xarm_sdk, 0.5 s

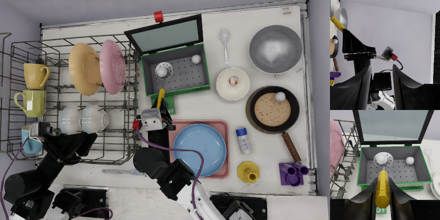R 365 -65 237, 98 9 -16, 9 -100 3, 16. L 269 112 339, 80 -60 2, 7 12 99, 33. Camera 288 -206 876, 8 19 -98, 0 -98 -19
right.set_servo_cartesian([364.8, -65.2, 236.6, 169.7, -80.7, 15.3])
right.set_gripper_position(152)
left.set_servo_cartesian([268.7, 112.4, 338.7, 89.1, 8.2, 52.9])
left.set_gripper_position(314)

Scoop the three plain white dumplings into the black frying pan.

right.set_servo_cartesian([333.5, -146.1, 263.6, 167.3, -81.5, 5.9])
right.set_gripper_position(0)
left.set_servo_cartesian([268.7, 112.4, 338.9, 89.0, 8.2, 52.9])
